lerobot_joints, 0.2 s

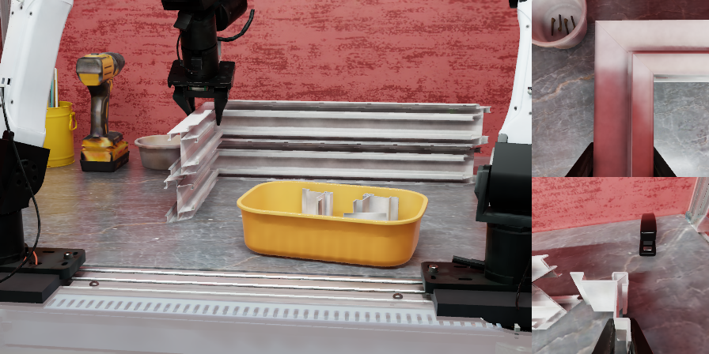R joints -19 123 44 58 -22 1, 475 -409 36, 94 6 -35, 2 -99 -12, 10. L joints -28 110 90 -46 -14 -26, 418 122 131, 45 2 -89, 1 -100 -2, 37. Camera -870 -114 351, 96 10 -24, 10 -99 0
{"right_j1.pos": -19.3, "right_j2.pos": 123.2, "right_j3.pos": 44.3, "right_j4.pos": 57.8, "right_j5.pos": -22.2, "right_j6.pos": 1.2, "right_grip.pos": 11, "left_j1.pos": -28.2, "left_j2.pos": 110.1, "left_j3.pos": 90.2, "left_j4.pos": -46.5, "left_j5.pos": -13.5, "left_j6.pos": -26.1, "left_grip.pos": 40}

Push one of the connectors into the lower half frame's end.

{"right_j1.pos": -17.4, "right_j2.pos": 122.8, "right_j3.pos": 43.1, "right_j4.pos": 59.0, "right_j5.pos": -20.7, "right_j6.pos": 2.1, "right_grip.pos": 0, "left_j1.pos": -28.2, "left_j2.pos": 110.1, "left_j3.pos": 90.2, "left_j4.pos": -46.5, "left_j5.pos": -13.5, "left_j6.pos": -26.1, "left_grip.pos": 0}
